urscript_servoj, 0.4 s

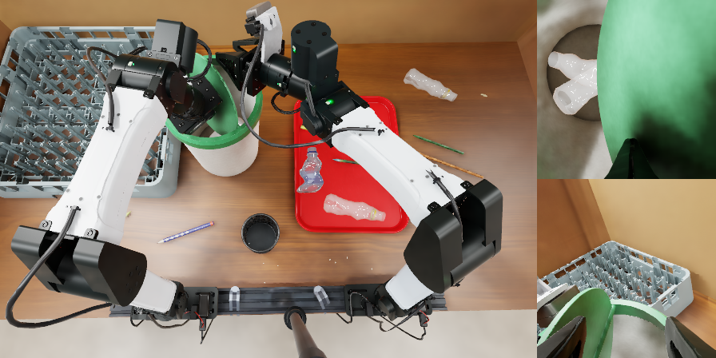R joints 29 107 87 9 -25 11, 458 96 335, 55 82 -16, 77 -57 -29, 49. L joints -10 100 97 -65 4 -47, 394 156 229, 35 -15 -92, 54 -77 33, 0. Camera 63 30 785, 31 0 -95, -2 -100 0
servoj([0.5074, 1.8627, 1.5250, 0.1605, -0.4443, 0.1972]) # right
rq_move(122) # right
servoj([-0.1763, 1.7517, 1.6971, -1.1365, 0.0696, -0.8167]) # left
rq_move(255) # left

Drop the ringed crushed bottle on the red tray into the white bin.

servoj([0.5093, 1.8364, 1.5308, 0.1543, -0.4328, 0.1927]) # right
rq_move(119) # right
